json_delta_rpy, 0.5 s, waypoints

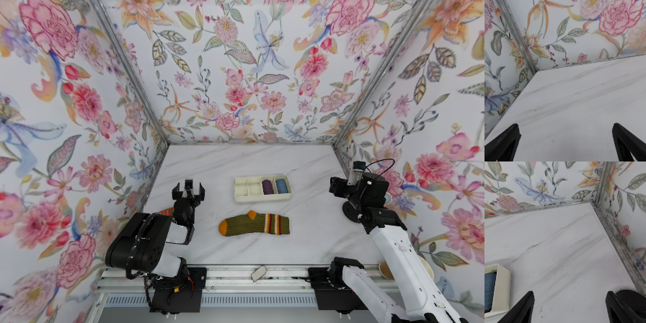R 314 -352 217, 84 -14 -52, -19 -98 -5, 71. L 357 314 116, 98 17 -13, 13 -96 -25, 92. Camera -60 60 797, 64 0 -77, 0 -100 0

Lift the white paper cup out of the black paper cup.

{"right": {"position": {"x": -109.0, "y": -71.0, "z": 85.1}, "rotation": {"roll": 7.5, "pitch": 11.5, "yaw": -21.7}, "grip": 0.58}}
